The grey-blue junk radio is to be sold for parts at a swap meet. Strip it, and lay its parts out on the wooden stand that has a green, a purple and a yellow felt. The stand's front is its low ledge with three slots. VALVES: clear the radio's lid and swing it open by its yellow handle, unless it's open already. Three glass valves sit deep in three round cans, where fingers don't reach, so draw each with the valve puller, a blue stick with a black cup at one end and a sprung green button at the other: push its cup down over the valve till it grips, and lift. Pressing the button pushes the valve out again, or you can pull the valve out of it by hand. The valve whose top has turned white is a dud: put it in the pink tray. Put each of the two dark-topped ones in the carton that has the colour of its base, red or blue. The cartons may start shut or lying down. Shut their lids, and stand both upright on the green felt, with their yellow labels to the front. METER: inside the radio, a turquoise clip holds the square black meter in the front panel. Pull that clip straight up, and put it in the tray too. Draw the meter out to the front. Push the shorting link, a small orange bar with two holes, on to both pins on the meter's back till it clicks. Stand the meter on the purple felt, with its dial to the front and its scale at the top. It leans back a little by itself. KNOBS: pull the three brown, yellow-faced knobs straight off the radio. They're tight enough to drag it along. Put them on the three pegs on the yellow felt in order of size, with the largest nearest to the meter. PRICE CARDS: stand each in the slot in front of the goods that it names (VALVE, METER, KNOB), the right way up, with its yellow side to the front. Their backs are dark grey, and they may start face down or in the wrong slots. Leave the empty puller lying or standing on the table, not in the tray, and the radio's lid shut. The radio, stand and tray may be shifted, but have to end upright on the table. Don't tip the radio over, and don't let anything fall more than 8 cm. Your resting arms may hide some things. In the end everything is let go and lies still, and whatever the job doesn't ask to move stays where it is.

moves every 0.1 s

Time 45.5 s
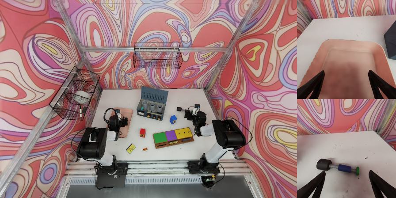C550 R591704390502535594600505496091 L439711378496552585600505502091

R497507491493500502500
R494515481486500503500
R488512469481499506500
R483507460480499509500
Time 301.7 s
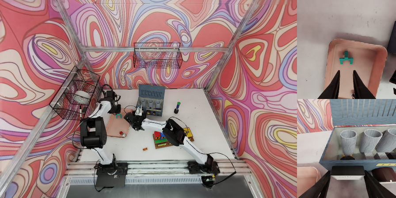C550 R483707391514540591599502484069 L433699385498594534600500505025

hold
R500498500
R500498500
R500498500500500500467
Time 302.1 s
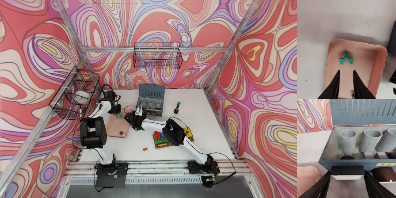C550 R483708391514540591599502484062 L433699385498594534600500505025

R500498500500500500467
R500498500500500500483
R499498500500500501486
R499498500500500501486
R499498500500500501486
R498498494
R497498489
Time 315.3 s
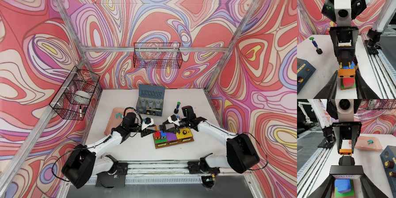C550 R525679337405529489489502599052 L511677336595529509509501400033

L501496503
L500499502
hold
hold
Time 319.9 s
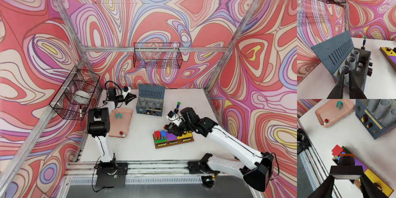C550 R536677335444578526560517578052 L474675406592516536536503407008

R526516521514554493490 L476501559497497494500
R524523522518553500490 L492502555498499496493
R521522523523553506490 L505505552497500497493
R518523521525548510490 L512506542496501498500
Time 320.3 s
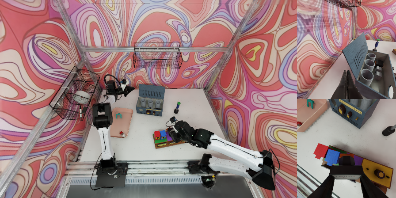C550 R540689333468579553588504548052 L469673429591511540539507408000

R514520520527543513490 L515507534495500498500
R511521519524534512490 L514510522493500499500
R510523517520527509490 L510513515492499499500
R509519515515519505490 L503514508491499499500
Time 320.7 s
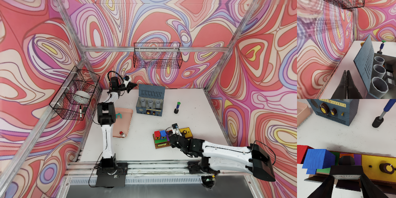C550 R543702333479570568596502527052 L474672437592509539538509408000

R509514512511513502490 L500515504491498499500
R508503512510510502490 L499515501491499499500
R507497511510508502490 L499514501492499500500
R508495511510507501490 L499514500493499500500
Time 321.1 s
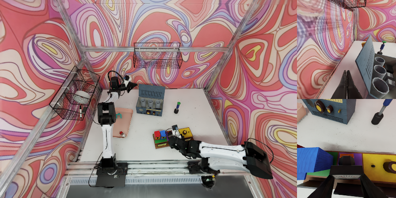C550 R542705333480569570597503524052 L474672438592510539538507408000

R509496510509507500490 L499514500493499500500
R509496510509507499490 L499513500494499500500
R510496510509507499490 L499511500495500500500
R509496509508507499490 L500507500
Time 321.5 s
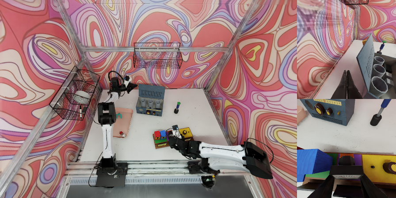C550 R543705334481567572597503522052 L473675438591512539539501408000

R508496507507506499490 L500503500
R506496506505504499490 L500498500
R505497504504503499490 L500495500
R503499502 L500495500
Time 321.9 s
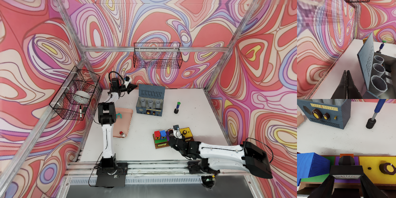C550 R544704335484563576598502519052 L473677438591513539539499408000

R502499501 L500495500
L500495500
L500496500
L500497500
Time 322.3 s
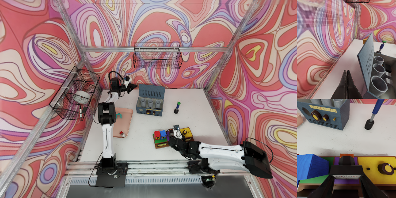C550 R545703336485562577598502518052 L473676438591513539539500408000

L500498499
hold
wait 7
R498504500 L509499503
R497508500499500501490 L519501507501499500500
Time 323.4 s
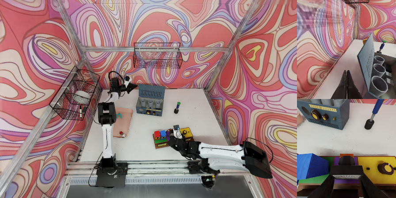C550 R545704336486563576598501518052 L474676438591512539539501408000

R497511500 L529501511
R497512500 L536502514
R497511500 L531505513
R497509500500500502490 L521509511497498500500
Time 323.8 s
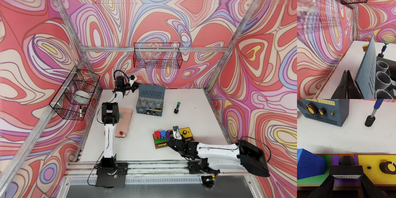C550 R545708335487564576598499518052 L484674440592511538537505407000

R496505501 L508508504497498500500
R496502501500500503490 L504505497498499501500
R497501501500500503516 L502506487494500504500
R498501500500500502516 L500504479491500507500
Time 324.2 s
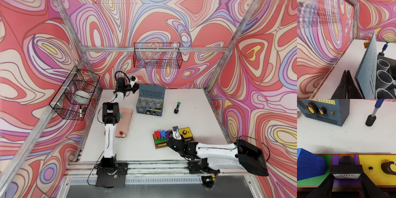C550 R545708336486563576598500518060 L485679439591515538538502407000

R498502500500500502512 L499490473492500509500
R499502500 L498477471495500510500
R500503499 L498475467496501511500
R500503499 L497478464496502511500
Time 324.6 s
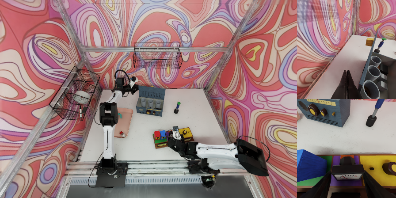C550 R544708336486563577598501518066 L483675432589525537538501408000

R506499493498500498500 L496487461495502512500
R511495488497501496500 L495493460493501513500
R513487483497501495500 L494500457493501515500
R512478483499501495500 L493504456492500516500
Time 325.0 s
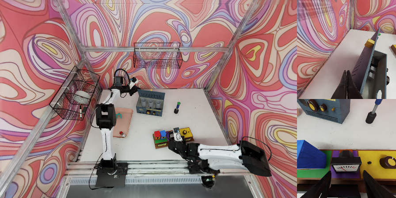C550 R546708332486565574598500519066 L481673422585538536538503407000

R509466491501501495500 L493510454492501516500
R509458499503503495500 L494514455492501516500
R505449510505504495500 L495521458492501516500
R500443516507505495500 L496525461492501516500
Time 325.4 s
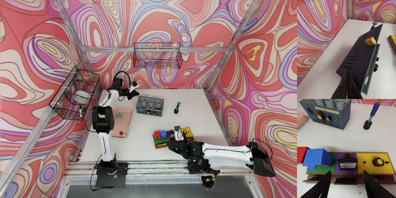C550 R544695331486564576598500518066 L479676412579552534537505407000

R491448525509506492500 L497530464492501516500
R485458532511507488500 L497533466491501516500
R474471538511508484492 L497533471491501515500
R465475542512508483492 L497532476491501515500
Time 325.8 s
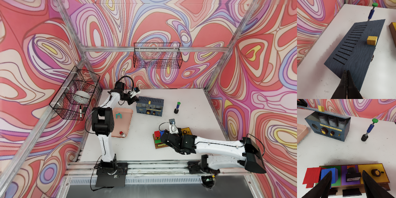C550 R535685340496559581599491512061 L478686404571564529535504406000

R456474546513508484491 L498528481492501513500
R452472549514509485495 L499527483492502512500
R452480549515509485494 L499526484491502509500
R454489548515509484500 L498528484489501508500
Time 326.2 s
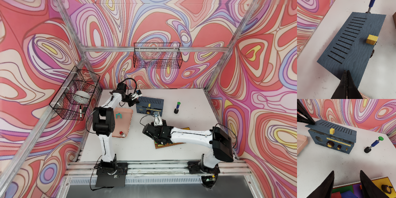C550 R516682355509550586597477503052 L479690402565571527532506406000

R460508543514509482500 L497525485490500505500
R463521540514510482500 L497522487490500504500
R467528536513509483500 L498520488491500503500
R470530533512508485500 L499518489491500502500
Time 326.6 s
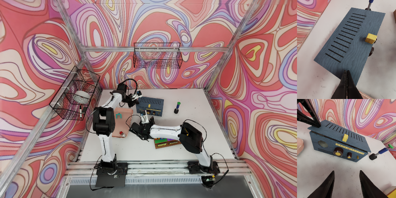C550 R501694366522539590592462494051 L478692401564573526532506405000

R479525530510507488500 L499518490492500502500
R484521529508506491500 L499518490492500502500
R496511523506505493500 L499516491493500502500
R503504518505503494500 L500511492494500501500
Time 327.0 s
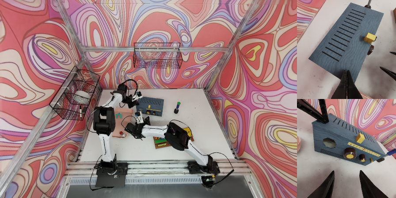C550 R494705373527533590590457489051 L478694400563574523532503405000

R506496511504502495500 L500508494496500501500
R505493508504502496500 L500508494496500501500
R506495504503502495500 L500507494496500501500
R507496503502502495500 L500507494496500501500
